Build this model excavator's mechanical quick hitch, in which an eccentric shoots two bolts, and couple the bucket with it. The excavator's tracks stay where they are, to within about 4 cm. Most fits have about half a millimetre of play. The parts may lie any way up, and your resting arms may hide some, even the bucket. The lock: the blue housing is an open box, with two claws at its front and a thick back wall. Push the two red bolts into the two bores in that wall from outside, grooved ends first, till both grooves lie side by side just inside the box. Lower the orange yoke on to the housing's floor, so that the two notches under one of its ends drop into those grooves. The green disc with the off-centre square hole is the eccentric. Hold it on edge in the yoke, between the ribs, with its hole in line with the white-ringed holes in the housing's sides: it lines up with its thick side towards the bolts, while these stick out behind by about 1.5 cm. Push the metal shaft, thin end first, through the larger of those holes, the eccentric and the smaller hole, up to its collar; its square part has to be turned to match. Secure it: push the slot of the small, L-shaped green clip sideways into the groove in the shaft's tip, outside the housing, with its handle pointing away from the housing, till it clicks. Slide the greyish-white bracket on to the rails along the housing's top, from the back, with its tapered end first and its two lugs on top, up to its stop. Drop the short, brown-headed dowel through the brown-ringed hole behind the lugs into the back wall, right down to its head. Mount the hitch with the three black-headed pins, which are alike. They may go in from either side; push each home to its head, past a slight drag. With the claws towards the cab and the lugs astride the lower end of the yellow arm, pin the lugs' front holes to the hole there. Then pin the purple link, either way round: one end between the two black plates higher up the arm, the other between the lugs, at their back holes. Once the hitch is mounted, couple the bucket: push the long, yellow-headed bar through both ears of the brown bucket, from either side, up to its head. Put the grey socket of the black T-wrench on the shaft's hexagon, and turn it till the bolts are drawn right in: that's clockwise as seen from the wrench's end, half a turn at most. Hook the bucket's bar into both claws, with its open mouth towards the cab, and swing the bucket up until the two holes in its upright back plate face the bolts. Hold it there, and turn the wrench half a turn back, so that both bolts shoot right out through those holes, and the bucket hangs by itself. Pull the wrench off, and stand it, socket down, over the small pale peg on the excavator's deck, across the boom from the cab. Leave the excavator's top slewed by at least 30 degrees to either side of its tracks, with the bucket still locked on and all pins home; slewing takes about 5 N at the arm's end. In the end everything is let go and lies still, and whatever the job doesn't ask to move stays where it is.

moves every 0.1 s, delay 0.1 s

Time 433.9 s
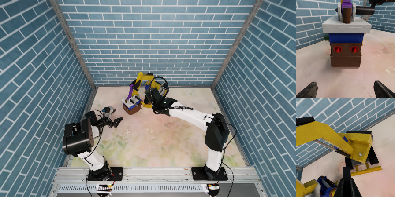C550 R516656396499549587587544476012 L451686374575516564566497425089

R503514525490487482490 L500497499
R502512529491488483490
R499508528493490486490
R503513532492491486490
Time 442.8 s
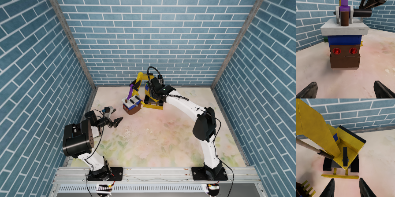C550 R520661407506565576600502490040 L451685374575516564565499424089

R499504500
R500503500
R500503500
R500503500
R500502501
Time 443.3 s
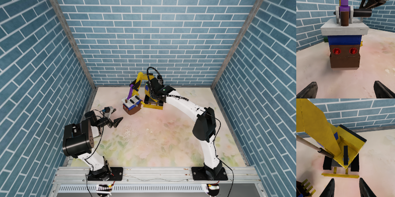C550 R520661406506566575600501491040 L451685374575516564565499424089

hold
hold
hold
hold
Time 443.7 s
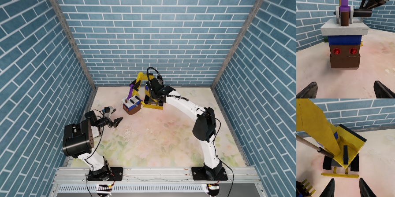C550 R520662406506566575600501491040 L451685374575516564565499424089

hold
hold
hold
hold
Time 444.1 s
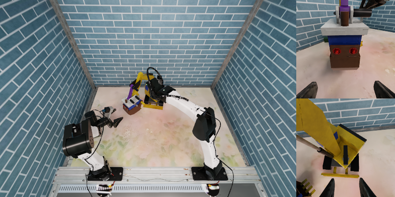C550 R520662406506566575600501491040 L451685374575516564565499424089

hold
hold
hold
hold
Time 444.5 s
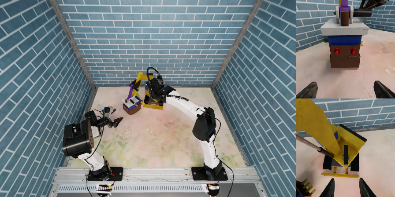C550 R520662406506566575600501491040 L451685374575516564565499424089

done
